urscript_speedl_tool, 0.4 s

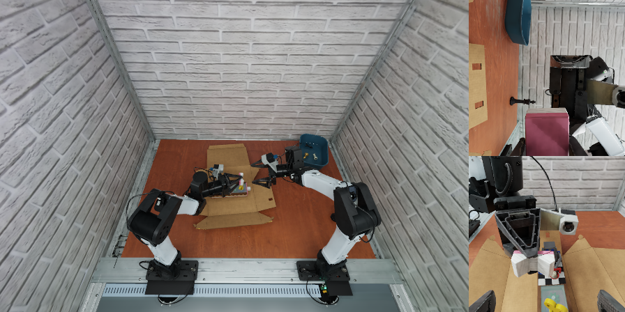R 97 700 470, -98 20 0, 0 1 100, 86. L 28 720 449, 93 6 36, 4 -100 6, 30. Camera 901, 1 78 63, 100 -1 0

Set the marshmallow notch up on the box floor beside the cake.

speedl(in_tool([0.000, 0.000, 0.000, 0.00, 0.00, 0.00]), a=5) # right
rq_move(25) # right
speedl(in_tool([0.003, 0.001, 0.007, -0.01, 0.02, -0.01]), a=5) # left
rq_move(184) # left
